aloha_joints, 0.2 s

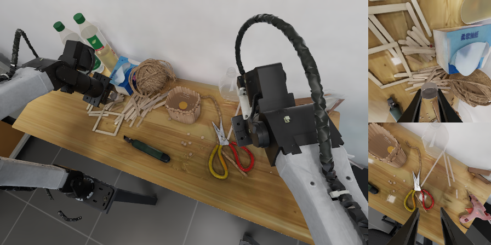R joints 28 84 73 -55 -1 -3, 304 -145 169, 36 21 -91, 52 -85 0, 40. L joints 4 86 60 -47 1 -78, 322 325 95, 31 0 -95, 94 -16 30, 30. Camera 91 -140 651, 33 29 -90, 35 -92 -17
[0.063, 1.501, 1.055, -0.815, 0.023, -1.355, 0.32, 0.488, 1.472, 1.282, -0.954, -0.024, -0.056, 0.43]

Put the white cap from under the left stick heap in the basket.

[0.059, 1.494, 1.055, -0.815, 0.019, -1.344, 0.25, 0.488, 1.472, 1.282, -0.954, -0.024, -0.056, 0.41]
